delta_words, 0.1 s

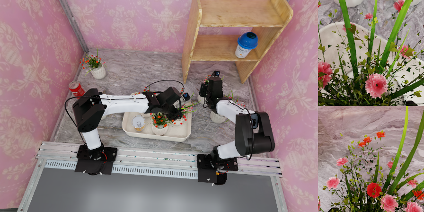R 297 788 563, 16 58 80, 98 1 -20, 66. L 108 791 412, 55 79 26, 44 0 -90, 66. Camera 902, 1 87 49, 100 -1 0

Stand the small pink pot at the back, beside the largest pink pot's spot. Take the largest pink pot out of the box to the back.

R right 2 down 3 away 9 ccw 1 tipright 1 open 1 L right 8 down 4 away 4 tipaway 1 cw 1 tipright 1 open 1
